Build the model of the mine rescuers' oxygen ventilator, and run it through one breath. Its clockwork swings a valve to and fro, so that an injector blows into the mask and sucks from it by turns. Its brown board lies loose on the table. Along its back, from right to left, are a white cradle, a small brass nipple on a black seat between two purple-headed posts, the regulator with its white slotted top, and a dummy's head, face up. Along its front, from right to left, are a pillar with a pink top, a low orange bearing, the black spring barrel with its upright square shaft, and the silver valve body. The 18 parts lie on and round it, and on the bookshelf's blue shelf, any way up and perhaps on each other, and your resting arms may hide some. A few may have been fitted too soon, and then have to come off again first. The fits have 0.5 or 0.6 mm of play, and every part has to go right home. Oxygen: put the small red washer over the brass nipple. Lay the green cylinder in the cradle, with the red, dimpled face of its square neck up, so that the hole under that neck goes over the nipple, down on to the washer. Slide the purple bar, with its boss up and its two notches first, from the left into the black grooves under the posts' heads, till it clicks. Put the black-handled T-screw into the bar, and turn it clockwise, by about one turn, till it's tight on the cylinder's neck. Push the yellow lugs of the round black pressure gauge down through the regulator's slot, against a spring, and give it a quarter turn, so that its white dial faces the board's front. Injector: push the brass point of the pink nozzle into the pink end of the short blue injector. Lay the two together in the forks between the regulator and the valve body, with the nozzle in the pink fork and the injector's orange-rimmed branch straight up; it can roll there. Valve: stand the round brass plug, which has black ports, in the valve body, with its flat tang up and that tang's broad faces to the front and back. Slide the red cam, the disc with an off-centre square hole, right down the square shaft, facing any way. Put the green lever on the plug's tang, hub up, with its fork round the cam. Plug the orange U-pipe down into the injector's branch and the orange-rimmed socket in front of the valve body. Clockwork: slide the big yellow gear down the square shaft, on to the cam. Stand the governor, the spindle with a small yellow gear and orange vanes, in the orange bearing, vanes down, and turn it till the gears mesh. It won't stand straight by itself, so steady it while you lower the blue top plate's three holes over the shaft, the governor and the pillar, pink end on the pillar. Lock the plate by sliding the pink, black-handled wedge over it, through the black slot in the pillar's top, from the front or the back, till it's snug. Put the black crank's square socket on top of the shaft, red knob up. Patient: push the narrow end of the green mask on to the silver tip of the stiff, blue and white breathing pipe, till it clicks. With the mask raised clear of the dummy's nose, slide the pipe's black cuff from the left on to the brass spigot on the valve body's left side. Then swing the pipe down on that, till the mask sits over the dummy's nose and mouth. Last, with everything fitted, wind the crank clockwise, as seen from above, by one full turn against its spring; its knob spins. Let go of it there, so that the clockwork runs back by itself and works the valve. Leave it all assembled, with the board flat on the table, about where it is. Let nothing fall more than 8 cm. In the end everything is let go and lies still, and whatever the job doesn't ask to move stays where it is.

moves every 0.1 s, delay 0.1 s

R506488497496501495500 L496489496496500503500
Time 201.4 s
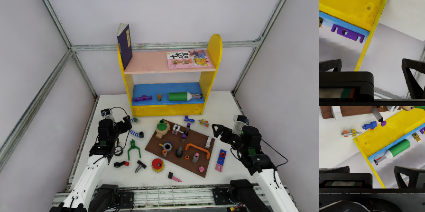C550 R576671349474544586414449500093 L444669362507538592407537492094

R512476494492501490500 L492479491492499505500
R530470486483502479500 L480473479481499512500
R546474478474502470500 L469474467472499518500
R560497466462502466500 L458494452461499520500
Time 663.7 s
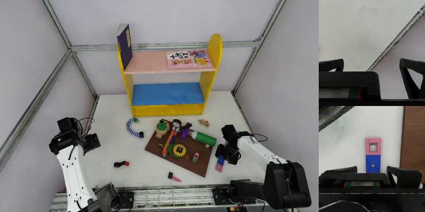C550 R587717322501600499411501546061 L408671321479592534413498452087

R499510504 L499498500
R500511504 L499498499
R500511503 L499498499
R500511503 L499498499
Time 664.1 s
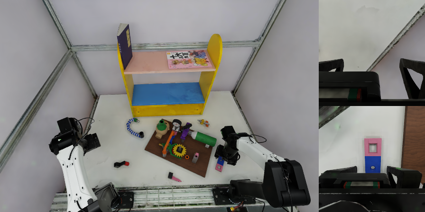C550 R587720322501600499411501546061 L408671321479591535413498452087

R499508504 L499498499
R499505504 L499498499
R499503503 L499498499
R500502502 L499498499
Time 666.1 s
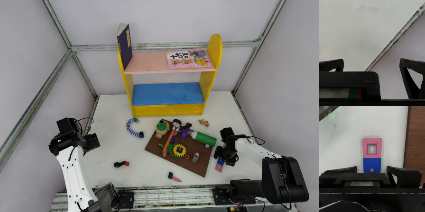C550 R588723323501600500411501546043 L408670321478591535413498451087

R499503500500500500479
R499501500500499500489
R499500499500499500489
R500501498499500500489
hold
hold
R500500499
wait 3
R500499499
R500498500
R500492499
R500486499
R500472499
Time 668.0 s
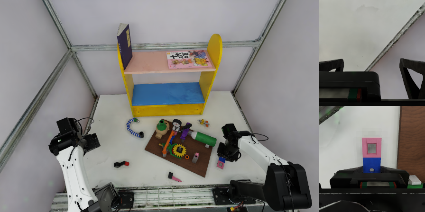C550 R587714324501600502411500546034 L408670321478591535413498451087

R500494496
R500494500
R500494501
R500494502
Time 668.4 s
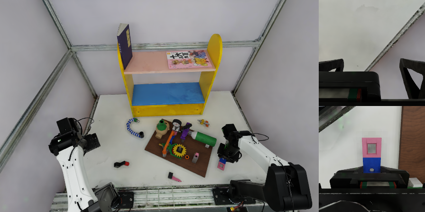C550 R587714322501600499411501546034 L408670321478591535413498451087

R500494502
R500494503
R500494503
R500494503
R500495504
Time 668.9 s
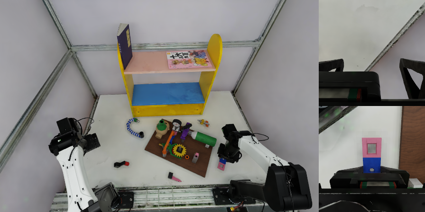C550 R587714322501600499411501546034 L408670321478591535413498451087

R500495504
R500495504
R500495504
R500495504
R500495504
R500495504
R500496502
R500498501
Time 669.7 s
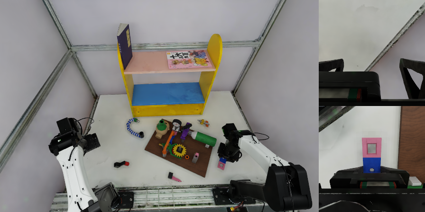C550 R587713323501600500411501546034 L408670321478591535413498451087

hold
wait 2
R502486504500495500490
R505474509500491500490
R513468523499477499490
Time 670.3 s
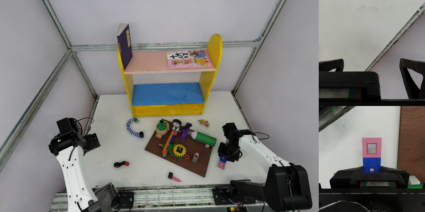C550 R588709325501600501410500544034 L408670321478591535413498451087

R521471531497465499490
R526485535494455499490
R527495537493450499490
R528510541494449499490
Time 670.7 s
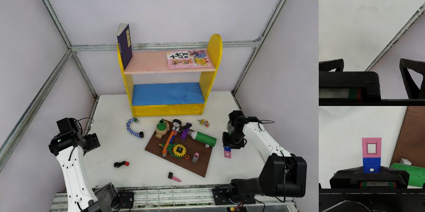C550 R595701338501600501401501513034 L408670321478591535413498451087

R529520546495450500490
R524537538497464500490
R518548529499478500490
R510543516501488499490
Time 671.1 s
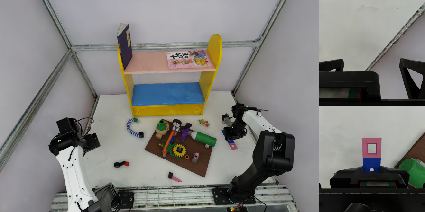C550 R602709351500600496403499476034 L408670321478591535413498451087

R506536508501493499490
R504523504501496499490
R504515502
R503511500
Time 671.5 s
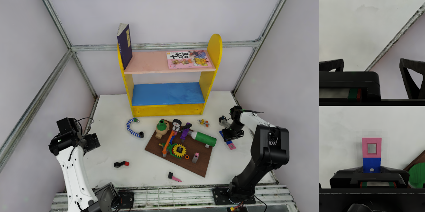C550 R603716353501600498404500471034 L408670321478591535413498451087

R503511497
R502511495
R502511494
R502511494
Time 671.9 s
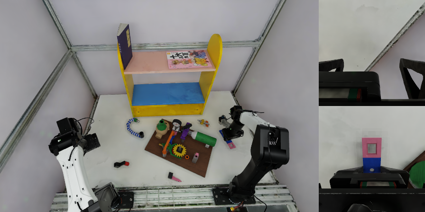C550 R603716354501600500405501470034 L408670321478591535413498451087

R502510494
R502510494
R502510494
R502510494
R502510494
R502509495
R501506497
R501503499
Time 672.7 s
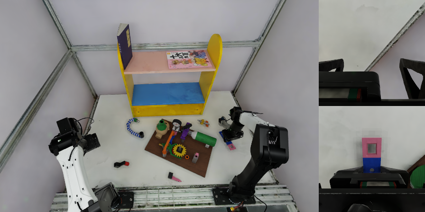C550 R603718353501600497405500470034 L408670321478591535413498451087

hold
hold
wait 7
R500503500501500500490
R500506500502500500490
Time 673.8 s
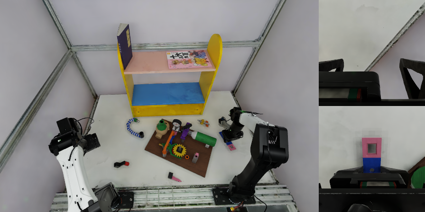C550 R603718353501600497405500470034 L408670321478591535413498451087

R500506501
R500505503503500500490
R500505505504501500490
R500505503504501500490
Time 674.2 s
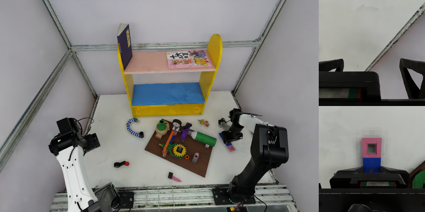C550 R603721352501600498405501470034 L408670321478591535413498451087

R500504503503500500490
R501503505
R501503505
R501504504
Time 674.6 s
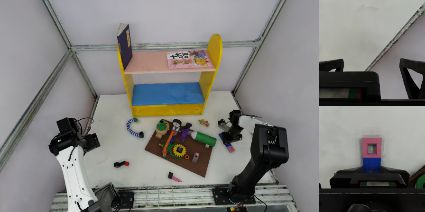C550 R604723352502600500405502470034 L408670321478591535413498451087

R500504502
R500503501
R499503500
R499503500
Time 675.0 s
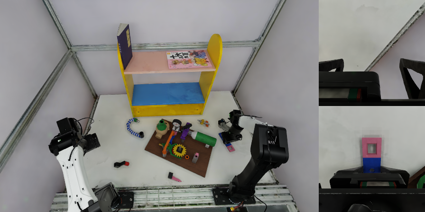C550 R604723353502600501405502470034 L408670321478591535413498451087

R499503500
R499502499
R499502499
R499503499
R499502499
R499502499
R499502499
R499502499
R499502499
R499502499
R499502499
R499502499
R499502499
R499502499
R500502499
R500502499
R500499500
R500497500
R500497500500500500514
R500497500500500500511
R501496500500500500508
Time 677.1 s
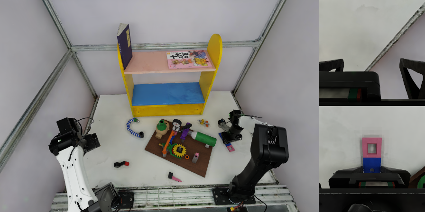C550 R604723353503600501405503470045 L408670321478591535413498451087

R499497499
R498497499
R499497499
R499497499
R499497499
R498491499
R498485499
R498471499
R499457501
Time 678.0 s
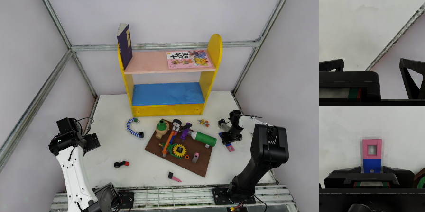C550 R604723351502600498405501470045 L408670321478591535413498451087

R495447509503495499518
R490443511504491497518
R475443520502477494510
R462445526500465490500
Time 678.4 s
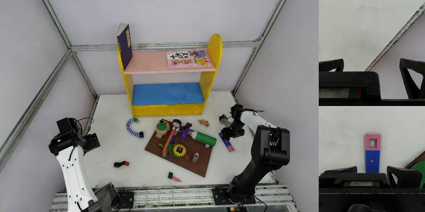C550 R602710356504600500407504463062 L408670321478591535413498451087

R453451533499458487500
R452461534497455484500
R453472535495457482500
R454476538496457482500
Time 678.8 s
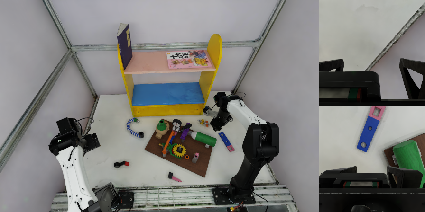C550 R583698370514599505434514426062 L408670321478591535413498451087

R455484543498463483500
R456492545499468485500
R475509534499479489500
R493523523499488493500
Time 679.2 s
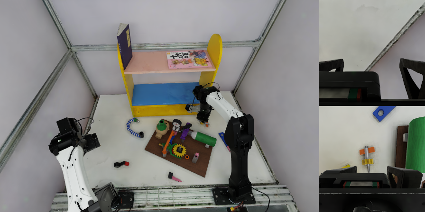C550 R565699386524596512466520408062 L408670321478591535413498451087

R507522509499495495500
R511516509502498497500
R507506509503499498500
R504499508504499499500
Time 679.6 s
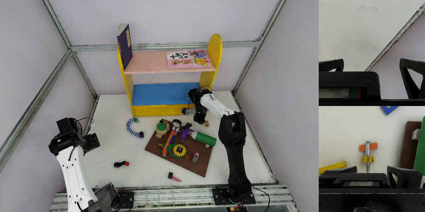C550 R567707386527596509470517406062 L408670321478591535413498451087

R502494508504499500500
R502493506503499500500
R503493504
R503493504
